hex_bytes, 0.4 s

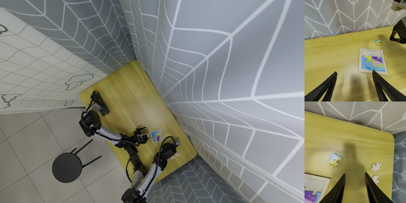R 156 1018 -325, 50 86 4, 57 -29 -77, 41. L -46 992 -209, 78 55 30, 35 1 -94, 77. Camera 1078, 0 100 4, 100 0 0

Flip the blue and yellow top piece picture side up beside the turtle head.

79A8F883264D8C7B11909800800800800800800290
